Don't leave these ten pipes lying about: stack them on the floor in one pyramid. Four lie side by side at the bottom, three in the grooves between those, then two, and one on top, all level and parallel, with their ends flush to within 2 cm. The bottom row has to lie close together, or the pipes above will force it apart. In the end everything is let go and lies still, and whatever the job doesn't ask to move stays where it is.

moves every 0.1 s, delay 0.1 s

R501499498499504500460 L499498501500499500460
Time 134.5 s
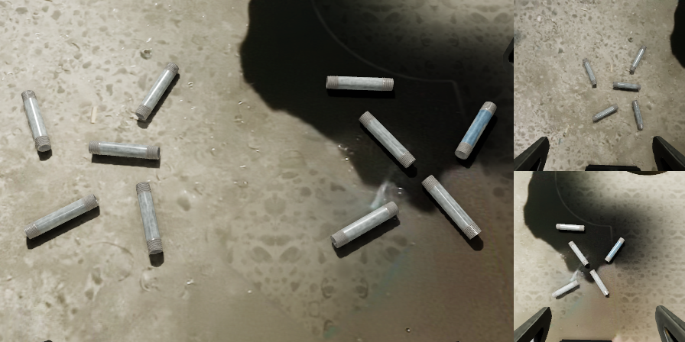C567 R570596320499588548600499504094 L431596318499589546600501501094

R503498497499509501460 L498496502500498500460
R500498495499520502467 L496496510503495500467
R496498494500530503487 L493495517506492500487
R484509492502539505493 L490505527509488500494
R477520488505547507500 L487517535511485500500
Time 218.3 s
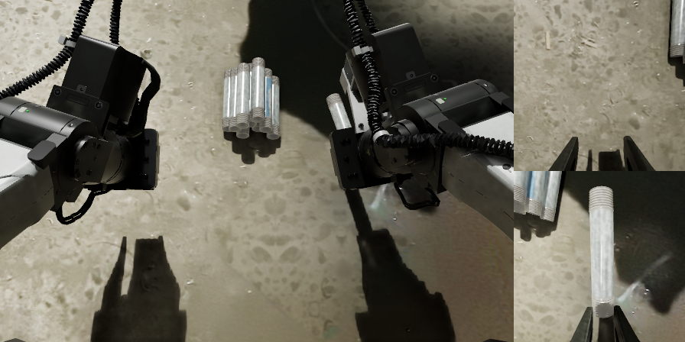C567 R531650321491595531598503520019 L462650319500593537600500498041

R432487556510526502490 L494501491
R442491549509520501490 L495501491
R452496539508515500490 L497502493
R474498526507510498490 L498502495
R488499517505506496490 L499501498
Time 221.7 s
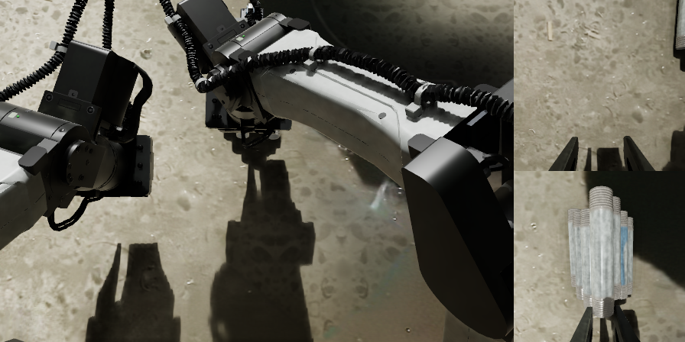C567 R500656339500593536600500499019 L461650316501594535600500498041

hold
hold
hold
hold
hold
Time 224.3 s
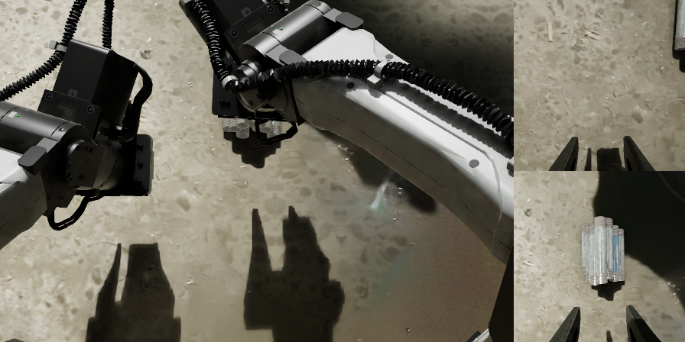C567 R502640337493589545600509499042 L461650316501594535600500498041

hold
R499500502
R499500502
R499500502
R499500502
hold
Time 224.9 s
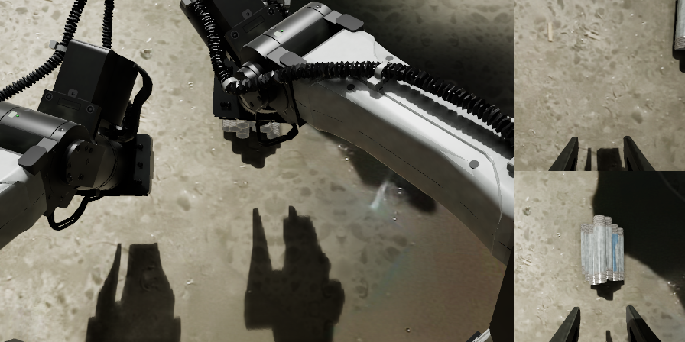C567 R502640337493589545600509499042 L461650316501594535600500498041

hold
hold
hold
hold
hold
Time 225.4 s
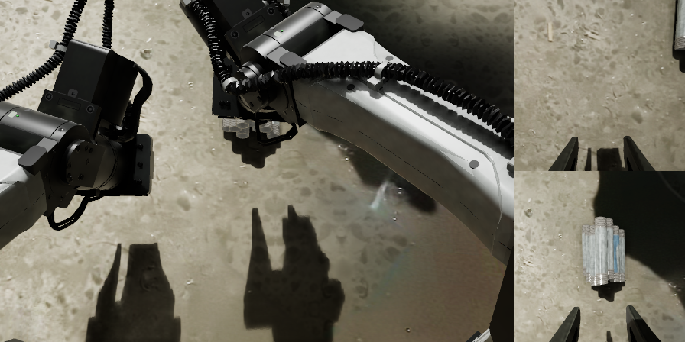C567 R502640337492588546600509499042 L461650316501594535600500498041

hold
hold
hold
hold
hold
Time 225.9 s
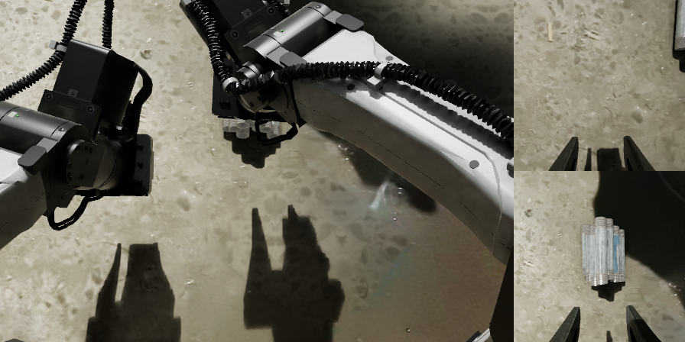C567 R502640337492588546600509499042 L461650316501594535600500498041

hold
hold
hold
hold
hold
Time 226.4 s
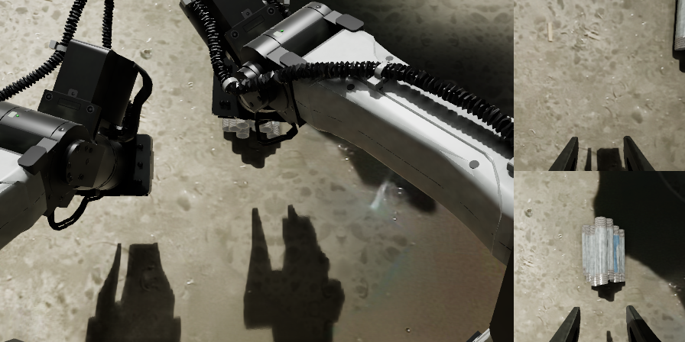C567 R502640337492588546600509499042 L461650316501594535600500498041

done
